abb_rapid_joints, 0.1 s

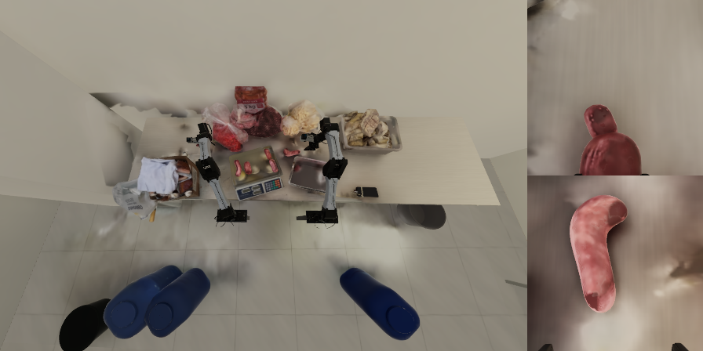R joints 1 150 148 -87 -34 -89, 499 -208 105, 2 56 -83, 100 0 2, 69. L joints 18 147 130 -46 -29 -71, 536 576 66, 22 59 -78, 96 2 28, 34. Camera -30 58 1085, 29 3 -96, 1 -100 -3
T_ROB_R: MoveAbsJ [0.7,149.9,148.2,-86.8,-33.9,-89.3], vmax, fine, tool0;
T_ROB_R: g_MoveTo 68.8;
T_ROB_L: MoveAbsJ [18.3,146.5,129.8,-46.4,-29.3,-71.0], vmax, fine, tool0;
T_ROB_L: g_MoveTo 33.5;

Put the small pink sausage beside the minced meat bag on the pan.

T_ROB_R: MoveAbsJ [1.6,150.4,148.9,-92.3,-37.1,-92.5], vmax, fine, tool0;
T_ROB_R: g_MoveTo 70.1;
T_ROB_L: MoveAbsJ [11.9,126.4,111.9,-41.8,-27.2,-65.6], vmax, fine, tool0;
T_ROB_L: g_MoveTo 28.8;
